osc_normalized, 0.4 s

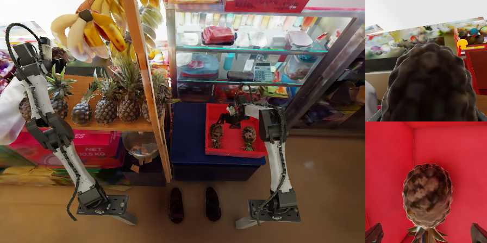R 501 -221 519, 13 46 -88, 0 -89 -46, 93. L 568 635 935, 86 15 -48, 6 -98 -20, 80. Camera -154 16 1555, 55 2 -84, 3 -100 0

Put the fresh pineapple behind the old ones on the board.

[-0.003, -0.005, -0.005, -0.003, 0.007, 0.000, -1.00, 0.001, 0.111, -0.279, 0.076, 0.138, -0.038, 0.15]
